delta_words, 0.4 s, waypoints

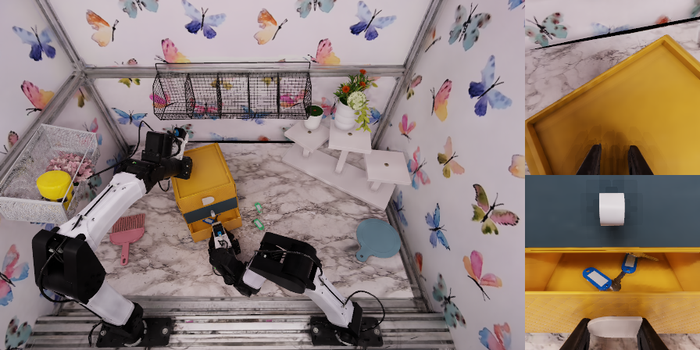R -154 858 413, -36 27 89, 93 0 37, 37. L -253 657 568, 17 69 71, 97 1 -24, 21. Camera 893, 0 78 62, 100 0 0

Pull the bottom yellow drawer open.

R right 27 down 3 near 61 tipnear 6 cw 1 tipright 2 close 5 L left 4 down 26 near 14 tipnear 5 tipleft 1 close 1
